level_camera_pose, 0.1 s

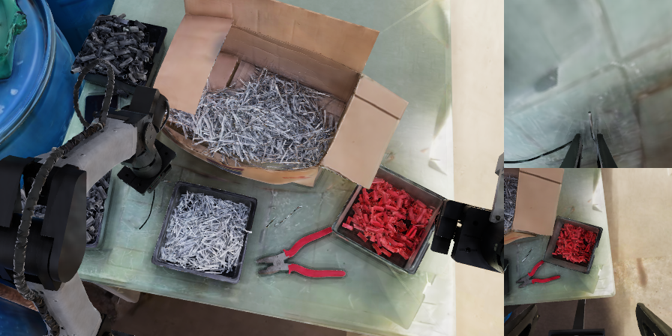R 290 581 156, 11 89 43, 97 0 -25, 93. L -196 882 343, 1 100 4, 59 -4 81, 17. Camera 896, 0 92 39, 100 0 0
R573645289511589543597500475093 L451721336501600504559496581017

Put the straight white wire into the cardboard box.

R572645289511589543597500475093 L451722337501600506560495580017
